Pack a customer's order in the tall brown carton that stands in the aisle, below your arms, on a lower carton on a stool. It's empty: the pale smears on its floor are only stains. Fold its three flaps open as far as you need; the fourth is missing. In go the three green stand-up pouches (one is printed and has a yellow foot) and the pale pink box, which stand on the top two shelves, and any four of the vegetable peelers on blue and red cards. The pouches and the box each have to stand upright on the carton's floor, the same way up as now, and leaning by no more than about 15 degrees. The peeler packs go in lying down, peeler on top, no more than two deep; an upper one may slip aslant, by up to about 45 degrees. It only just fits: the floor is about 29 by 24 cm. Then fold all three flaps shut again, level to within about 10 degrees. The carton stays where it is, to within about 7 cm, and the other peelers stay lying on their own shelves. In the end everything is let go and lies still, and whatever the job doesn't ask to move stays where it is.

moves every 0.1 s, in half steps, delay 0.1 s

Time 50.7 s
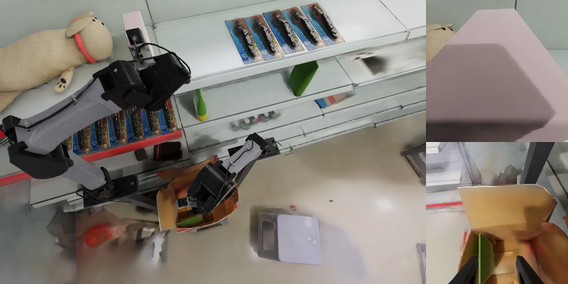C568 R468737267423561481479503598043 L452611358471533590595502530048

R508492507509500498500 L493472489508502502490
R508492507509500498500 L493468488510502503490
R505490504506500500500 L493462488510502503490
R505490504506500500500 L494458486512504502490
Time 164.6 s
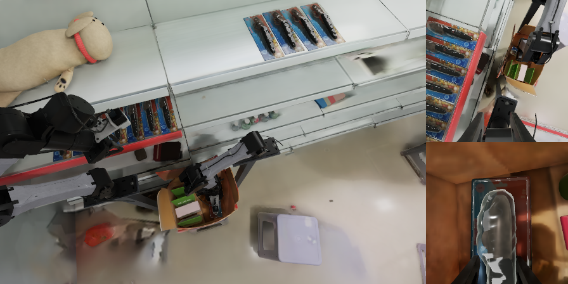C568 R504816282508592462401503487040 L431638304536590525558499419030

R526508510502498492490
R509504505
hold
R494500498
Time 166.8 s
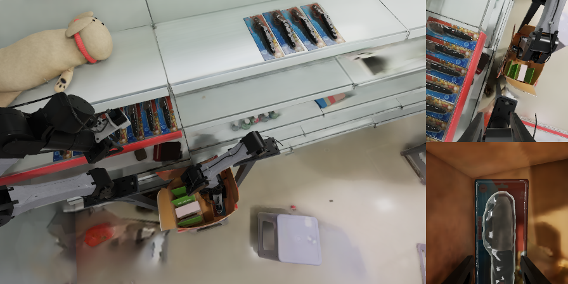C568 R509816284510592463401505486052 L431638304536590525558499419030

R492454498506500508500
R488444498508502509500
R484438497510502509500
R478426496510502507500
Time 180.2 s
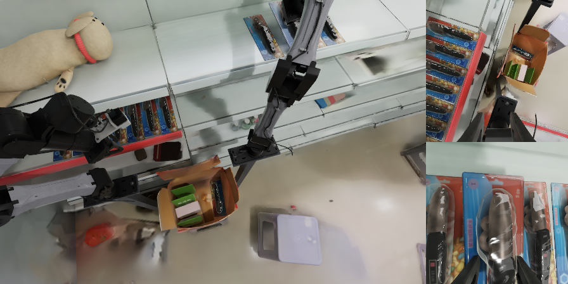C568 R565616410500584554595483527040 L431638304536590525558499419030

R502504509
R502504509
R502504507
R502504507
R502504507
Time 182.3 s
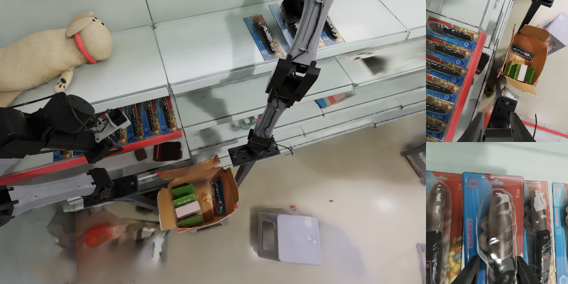C568 R565615407502584554593478531040 L431638304536590525558499419030

R459424427525476466490
R453446436519474470490
R448468443514474475490
R441478440511472478490
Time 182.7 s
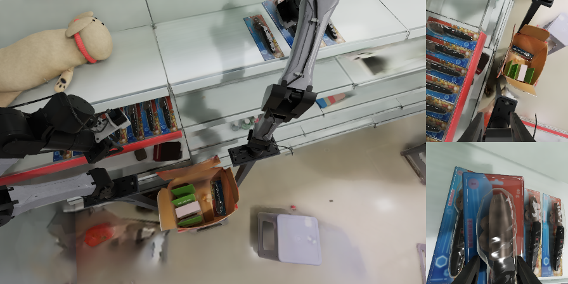C568 R556607397503578563584464541040 L431638304536590525558499419030

R437476439514470481490
R436476435515470484490
R436480435513468485490
R436486437512468487490
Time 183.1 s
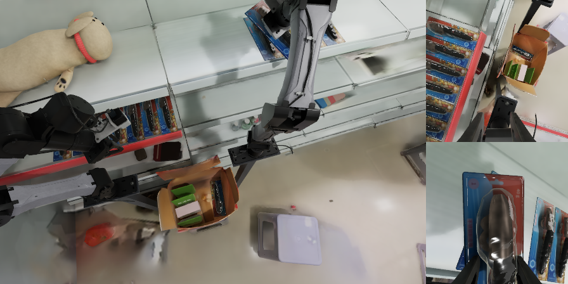C568 R543606389495575566572458554040 L431638304536590525558499419030

R437494437511468491490
R444500437509470492490
R448498436510470495490
R447500434510468495490
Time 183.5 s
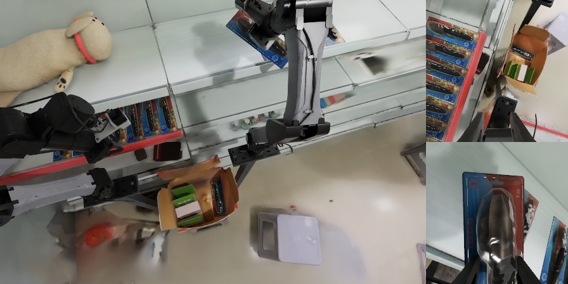C568 R531607380482574565559455567040 L431638304536590525558499419030

R453502440507472496490
R456504437507470498490
R459508435506472500490
R467508442504476499490
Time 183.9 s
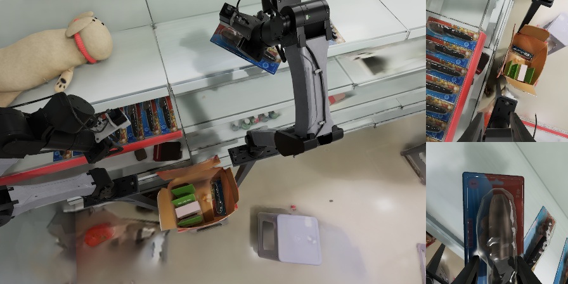C568 R521609371470574560543454578040 L431638304536590525558499419030

R467508438504474501490
R469512436503474503490
R477514445501480502490
R480514442499478504490
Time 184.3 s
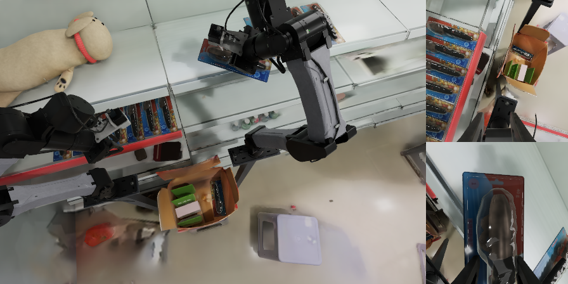C568 R512613360458575551524455586040 L431638304536590525558499419030

R479514439499476504490
R485516447499480502490
R486520443498478501490
R488524442498478501490
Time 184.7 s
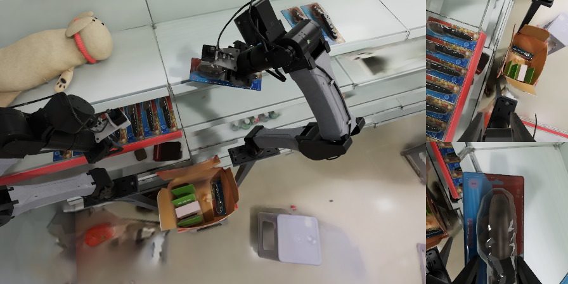C568 R507617351450576541509458590040 L431638304536590525558499419030

R492520452498482501490
R492524452496480501490
R490528451496480499490
R490528455498480499490
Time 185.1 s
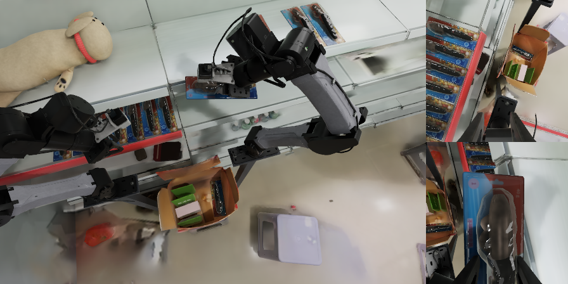C568 R503623341447580528491462592040 L431638304536590525558499419030

R489532455498478499490
R487534461499482498490
R486534462499482498490
R483540459501480496490
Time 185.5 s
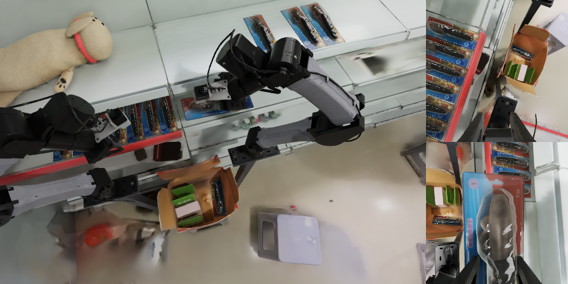C568 R500631332448584514472467590040 L431638304536590525558499419030

R480546463501482496490
R478548462502480494490
R477548464504482495490
R475550465506482495490
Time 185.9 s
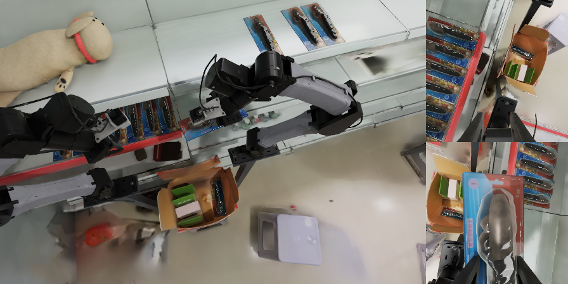C568 R498639325452587506458470586040 L431638304536590525558499419030

R474558463506480493490
R479538479505490497490
R477540479505490497490
R476544474507488498490
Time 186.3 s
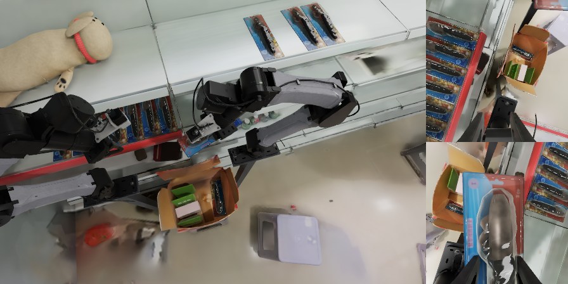C568 R494649318458591501444473579040 L431638304536590525558499419030

R478560462508482494490
R483544474507488496490
R480544475507488498490
R481548473509486498490
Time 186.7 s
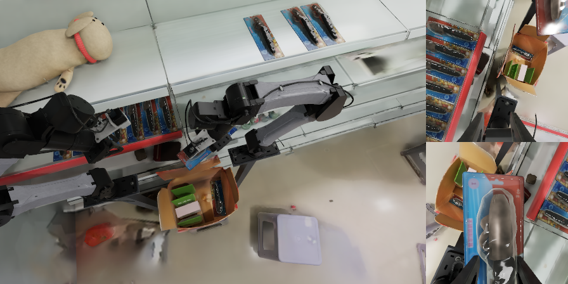C568 R492659311463593498434476571040 L431638304536590525558499419030

R481564465509480497490
R485550474509484497490
R485548474509484498490
R484550470509480498490
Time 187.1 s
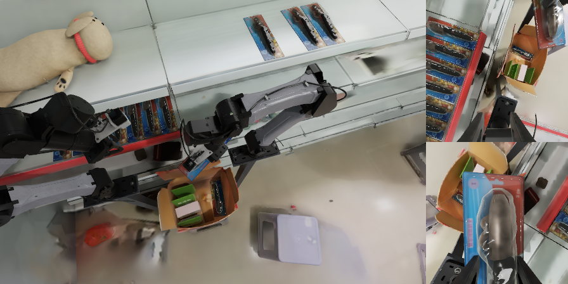C568 R490669306468595496426478564040 L431638304536590525558499419030

R488568465509474497490
R489552474509478497490
R491552474509478498490
R491554468508474500490
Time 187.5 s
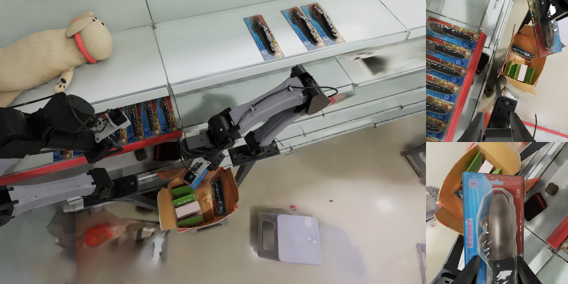C568 R489679300473596495418480554040 L431638304536590525558499419030

R496570463509470497490
R497556474509476497490
R497554474507478498490
R500558473507476498490
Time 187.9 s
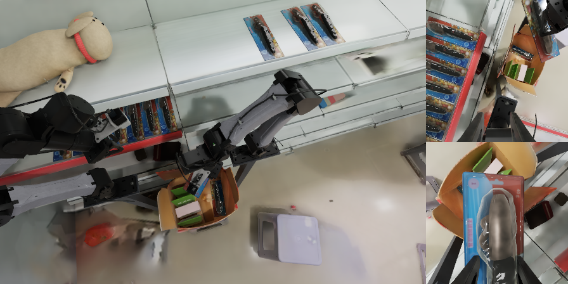C568 R489690295478597495411482543040 L431638304536590525558499419030

R509574469508470494490
R509558478506476495490
R509556478503476497490
R510560474501474496490
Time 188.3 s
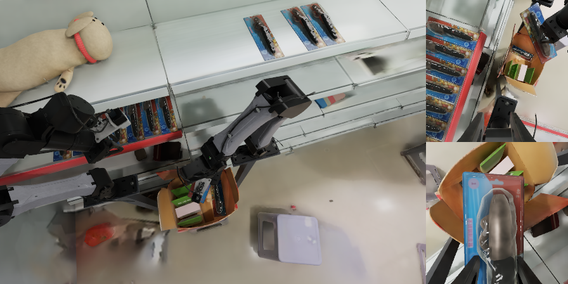C568 R491701291482598496407484532040 L431638304536590525558499419030

R519576470503468490490
R520562477503474490490
R520558477500474492490
R520562477498472493490
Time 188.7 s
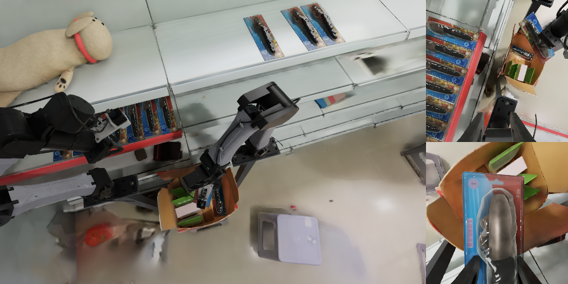C568 R493712288487599496403488520040 L431638304536590525558499419030

R530576478499468489490
R535584481500466487490
R533582481497466489490
R527572481496468493490
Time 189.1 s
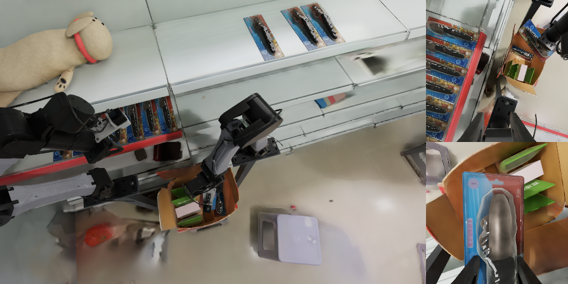C568 R497726286494600496400495506040 L431638304536590525558499419030

R526572483494470492490
R525574487492470491490
R524562490494474492490
R523566494495476494490
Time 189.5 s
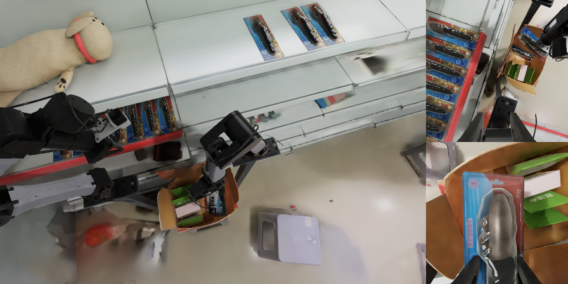C568 R500738285499600494400498494040 L431638304536590525558499419030

R519570493497480495490
R516556494497484495490
R512560495501488496490
R496564486499492502490
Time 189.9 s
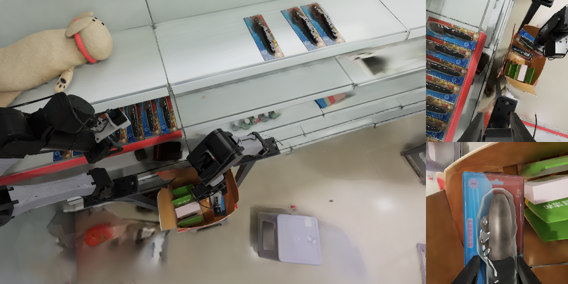C568 R503748286501600494401501488040 L431638304536590525558499419030

R496580486501494502490
R500586492
R498586491499496502490
R497586491495498503490
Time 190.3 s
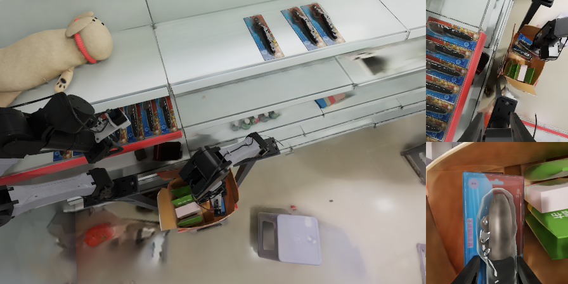C568 R503762285501600494401500486040 L431638304536590525558499419030

R497586491491498503490
R500586494487496502490
R500586494481496501490
R497586495477496501490
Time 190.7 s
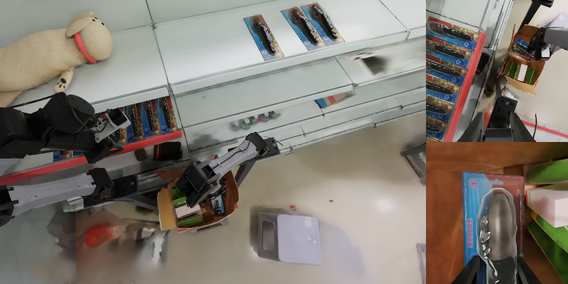C568 R504777284499599490401498485040 L431638304536590525558499419030

R491582495474496503490
R488578490473494506490
R486574485474492511490
R484570483474490515490
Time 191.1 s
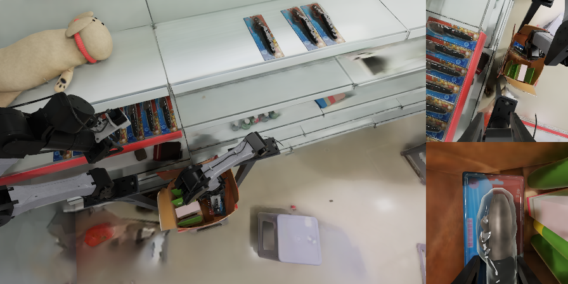C568 R502791285496598479401492485040 L431638304536590525558499419030

R479566481478492518490
R475562480482492520490
R473558479484492518490
R474556482487494517490
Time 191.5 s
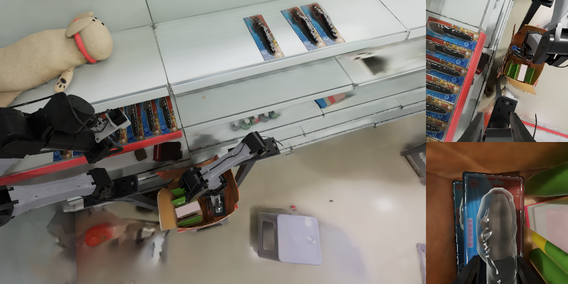C568 R498802282486594470403481483040 L431638304536590525558499419030

R479552487490494514490
R486546492491496510490
R492534493494496505490
R493528494495498503490
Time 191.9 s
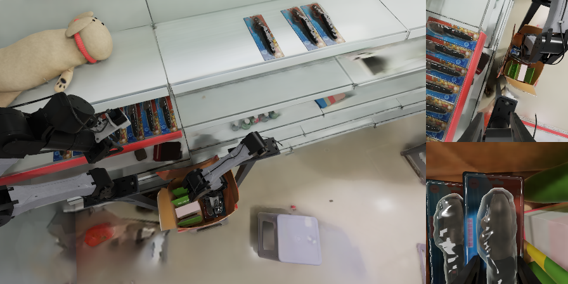C568 R495810281479592466405472483040 L431638304536590525558499419030

R495526494
R499526498496498501490
R504524499
R508522502
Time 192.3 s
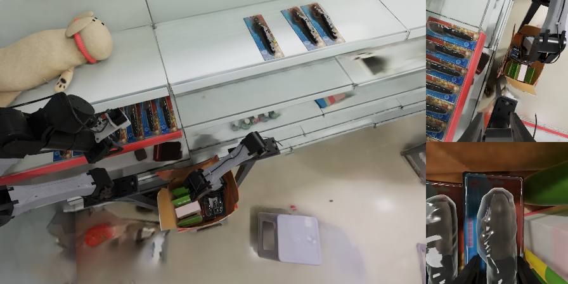C568 R493814280477591464406469483040 L431638304536590525558499419030

R506522502
R506522500499498498490
R508522502
R511516503
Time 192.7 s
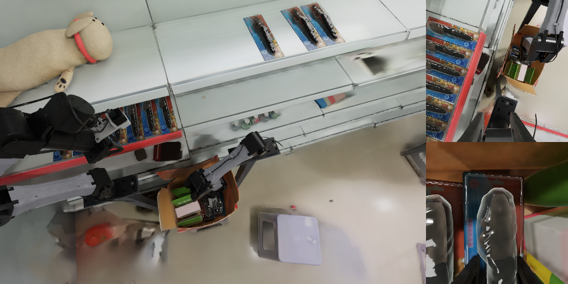C568 R492816279475590463407468483040 L431638304536590525558499419030

R511512503
R511508503502498494490
R513508504502498494490
R513508504502498494490
R511508503
R513508504502498494490
R515508507502498494490
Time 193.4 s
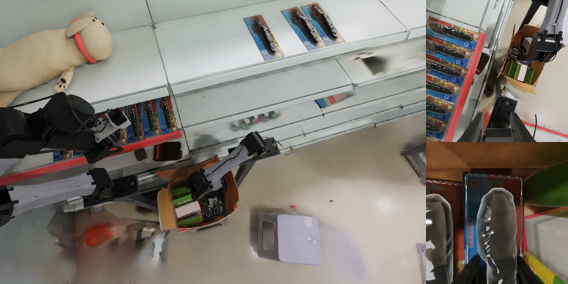C568 R493817280476590464407468483040 L431638304536590525558500419030

R511506503
R506502502
hold
hold
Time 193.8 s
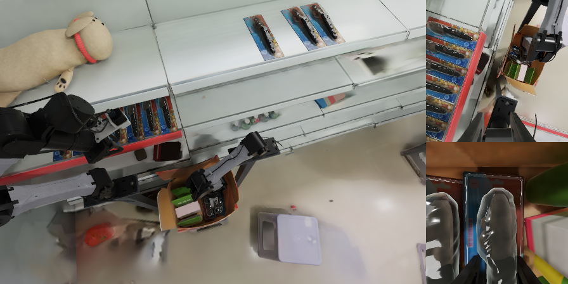C568 R494818280478591464406470482040 L431638304536590525558500419030

hold
hold
R496498499
R496500499
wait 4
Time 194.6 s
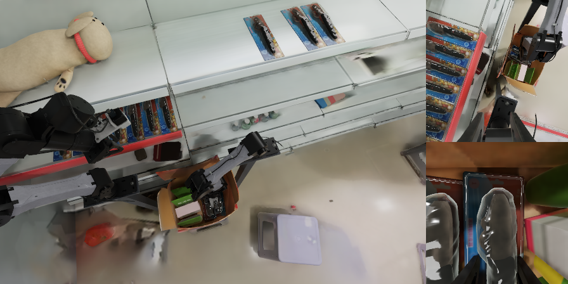C568 R494818280478591464406470482040 L431638304536590525558500419030

hold
R500500500500500500517
R500500500500500500517
R500500500500500500516
hold
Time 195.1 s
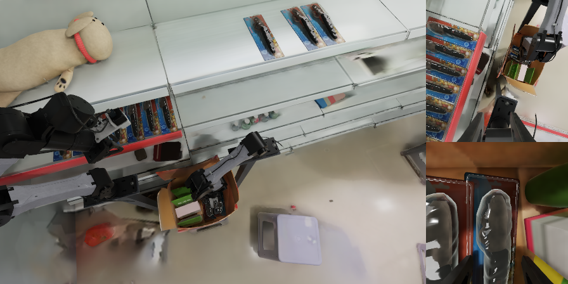C568 R494818280478591464406470482056 L431638304536590525558500419030

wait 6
R500494500
R500492500
R500482500
R500472500
R498456499502502499500
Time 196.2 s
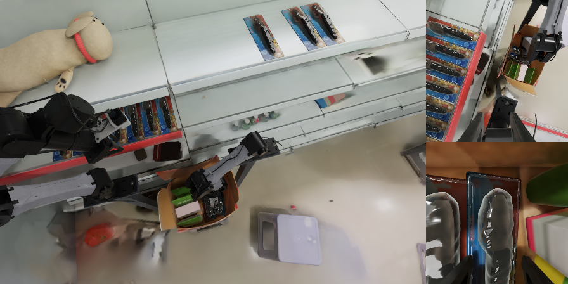C568 R496818281480591465406472482056 L431638304536590525558500419030

R482440490
R470426483501502504500
R468420480500502506500
R481410486504502499500
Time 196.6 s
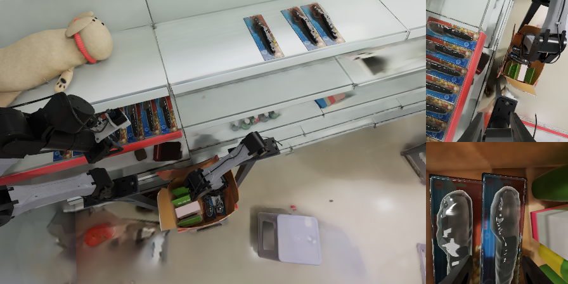C568 R498809282483593467405476481056 L431638304536590525558500419030

R492406491506504493500
R501398496510504486500
R509394498512504481500
R518386503515504479500
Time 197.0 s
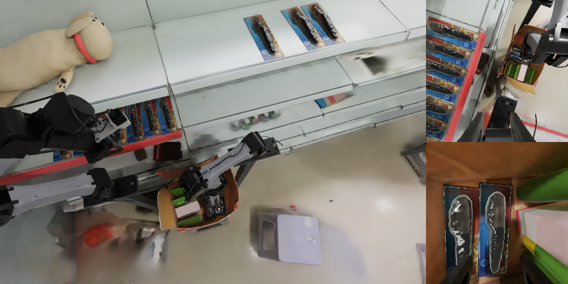C568 R497794281487594469404481481056 L431638304536590525558500419030

R523380507515504479500
R529372509515504479500
R532368512513504477500
R531360514511506476500
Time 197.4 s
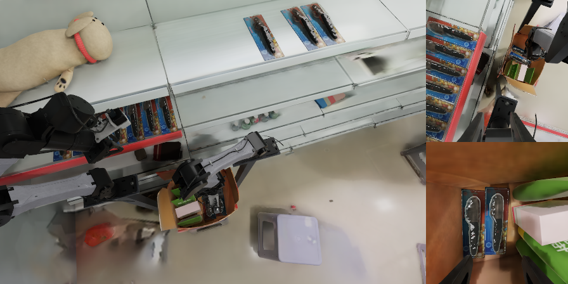C568 R498774281495596472402489481056 L431638304536590525558500419030

R535356517512508474500
R528354525512522474500
R523354534511534472500
R515358548510546474500
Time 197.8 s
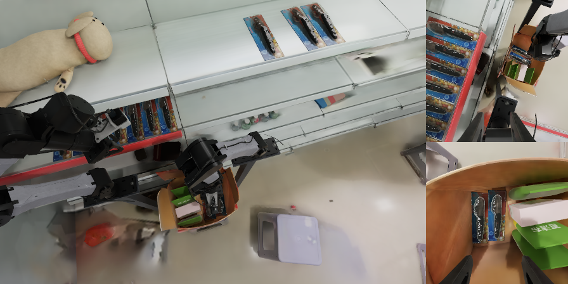C568 R496749281497596473401493486056 L431638304536590525558500419030

R512360558510554474500
R518364564509556476500
R522366567509556478500
R526370573508558481500
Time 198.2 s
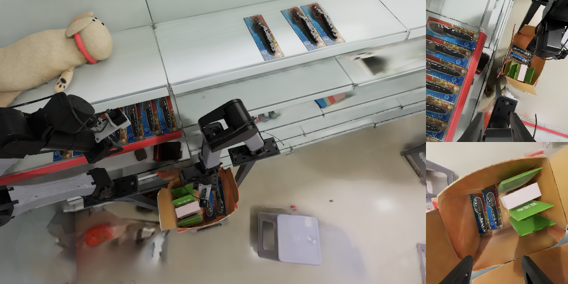C568 R490725287492596473401495513056 L431638304536590525558500419030

R529374576507558483500
R529374578504556487500
R525370576503556490500
R519364575503554497500
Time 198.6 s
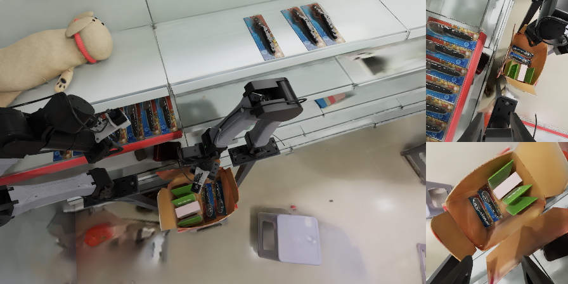C568 R489704298484595474408495540056 L431638304536590525558500419030

R522364573502554499500
R532366574501552502500
R538368576501552504500
R545368574500550506500
